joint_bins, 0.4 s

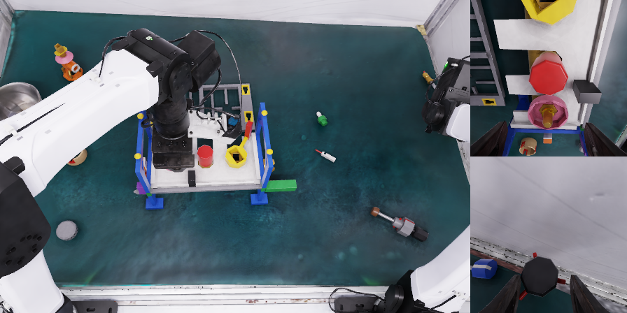R joints -16 110 62 4 45 33, 403 -553 93, 28 -83 -49, -95 -31 -1, 53. L joints -36 109 96 -77 0 52, 293 96 137, 2 -1 -100, -100 -4 -2, 75. Camera -14 21 724, 44 -5 -90, -2 -100 5

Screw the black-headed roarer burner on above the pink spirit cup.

128 129 127 130 128 127 145 128 128 128 128 128 128 209
